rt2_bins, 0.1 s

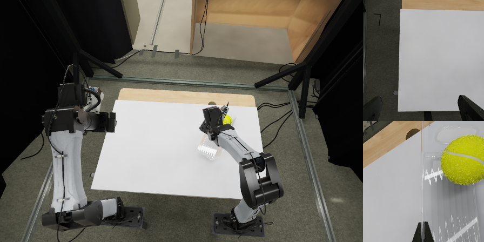R 409 -127 85, 58 1 -82, -38 -88 -28, 3. L 278 293 304, 47 -1 -88, 1 -100 1, 92. Camera -80 -20 962, 50 3 -86, 7 -100 0

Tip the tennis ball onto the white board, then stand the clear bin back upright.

0 127 139 130 136 124 124 255 128 128 128 128 128 128 0
